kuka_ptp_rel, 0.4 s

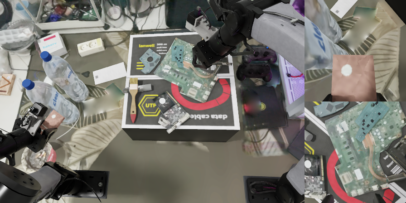R joints 27 108 94 -59 -14 -9, 359 -82 132, 13 35 -93, 62 -76 -20, 48. L joints 59 71 28 -38 36 91, 174 421 29, 56 -20 -80, -51 -85 -15, 49. Camera 1 -4 701, 36 11 -93, 4 -99 -10

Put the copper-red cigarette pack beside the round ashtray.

R: PTP_REL {A1 5.97, A2 -0.85, A3 0.30, A4 1.01, A5 5.31, A6 10.19}
R: GRIP(41.5)
L: PTP_REL {A1 12.66, A2 12.14, A3 3.90, A4 2.31, A5 0.39, A6 7.18}
L: GRIP(46.7)
